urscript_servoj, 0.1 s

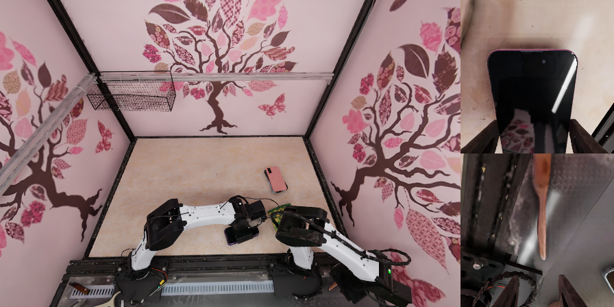R joints -118 64 39 -65 0 -52, -71 -439 67, 0 0 -100, -92 -40 0, 39. L joints -70 122 92 -53 1 2, 135 -102 30, 2 -10 -99, -96 -29 1, 70. Camera -127 -41 893, 64 -2 -77, -3 -100 0
servoj([-2.0613, 1.1181, 0.6785, -1.1338, 0.0014, -0.9083]) # right
rq_move(149) # right
servoj([-1.2269, 2.1298, 1.6038, -0.9301, 0.0226, 0.0365]) # left
rq_move(63) # left

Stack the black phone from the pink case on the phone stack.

servoj([-2.0613, 1.1181, 0.6785, -1.1346, 0.0014, -0.9083]) # right
rq_move(148) # right
servoj([-1.2314, 2.1211, 1.5865, -0.9198, 0.0144, 0.0342]) # left
rq_move(93) # left
